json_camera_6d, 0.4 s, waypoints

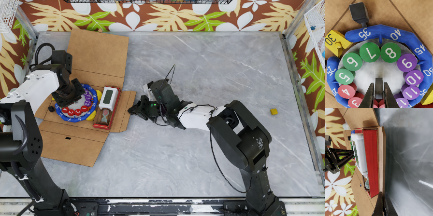R -117 11 890, -84 7 53, 50 44 74, 2. L -338 -32 911, -10 27 96, 82 -53 23, 11. Camera 854, 0 -41 -91
{"right": {"position": [-0.117, 0.011, 0.890], "rotation": [0.188, -0.894, 0.406, 0.504, 0.443, 0.741], "gripper": 0.002}, "left": {"position": [-0.338, -0.032, 0.911], "rotation": [-0.567, -0.807, 0.165, 0.818, -0.526, 0.234], "gripper": 0.011}}

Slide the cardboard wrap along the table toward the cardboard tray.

{"right": {"position": [-0.117, 0.011, 0.890], "rotation": [0.190, -0.895, 0.405, 0.511, 0.442, 0.737], "gripper": 0.000}, "left": {"position": [-0.337, -0.034, 0.909], "rotation": [-0.562, -0.809, 0.172, 0.821, -0.521, 0.234], "gripper": 0.030}}
